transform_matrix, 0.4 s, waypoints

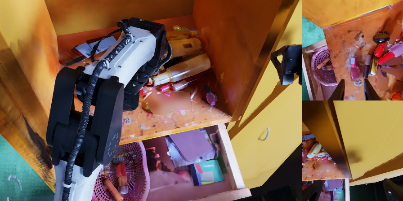R 273 -272 302, 83 2 -56, 1 -100 -3, 94. L 372 93 81, 4 47 -88, 97 -22 -7, 30. Camera -59 75 705, 56 -10 -82, -18 -98 0
right matrix: 0.561 0.006 0.828 0.273 -0.019 -1.000 0.021 -0.272 0.828 -0.027 -0.560 0.302; gripper: 0.094
left matrix: 0.232 0.972 0.044 0.372 0.853 -0.225 0.472 0.093 0.468 -0.072 -0.881 0.081; gripper: 0.030

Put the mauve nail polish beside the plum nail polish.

right matrix: 0.560 0.007 0.829 0.273 -0.018 -1.000 0.020 -0.272 0.828 -0.027 -0.559 0.302
left matrix: 0.161 0.987 0.004 0.380 0.885 -0.146 0.443 0.120 0.438 -0.068 -0.897 0.062
